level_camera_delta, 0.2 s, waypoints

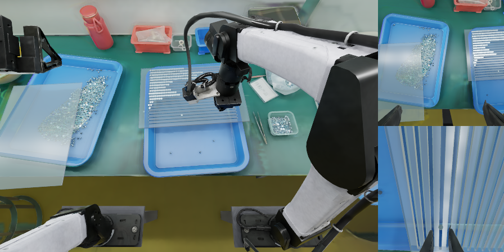R 95 492 285, -2 100 -2, -10 2 100, 15. L -274 241 226, 0 87 49, 100 -1 1, 92. Camera 552, 0 91 40, 100 0 0

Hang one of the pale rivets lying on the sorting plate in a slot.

R496502498500500500499 L500500500
